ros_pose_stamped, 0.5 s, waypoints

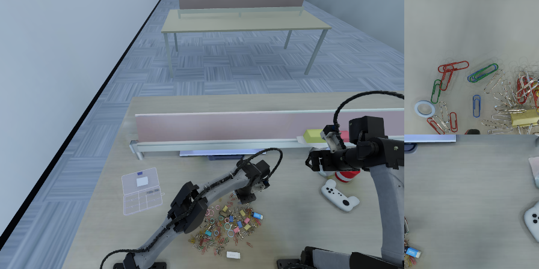R 272 -352 308, 48 0 -88, 0 -100 0, 93. L 263 -111 48, 3 -6 -100, -96 -27 -1, 0. Camera -70 63 839, 68 0 -73, -2 -100 -2
right_pose: {position: {x: 0.2723, y: -0.3524, z: 0.3080}, orientation: {x: -0.969, y: 0.000, z: -0.247, w: 0.002}}
right_gripper: {position: 0.0932}
left_pose: {position: {x: 0.2630, y: -0.1107, z: 0.0480}, orientation: {x: 0.798, y: -0.602, z: 0.030, w: 0.014}}
left_gripper: {position: 0.0000}

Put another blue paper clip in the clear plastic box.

right_pose: {position: {x: 0.2722, y: -0.3523, z: 0.3080}, orientation: {x: -0.969, y: 0.000, z: -0.247, w: 0.002}}
left_pose: {position: {x: 0.2597, y: -0.1092, z: 0.0162}, orientation: {x: 0.805, y: -0.594, z: 0.000, w: 0.001}}
left_gripper: {position: 0.0180}
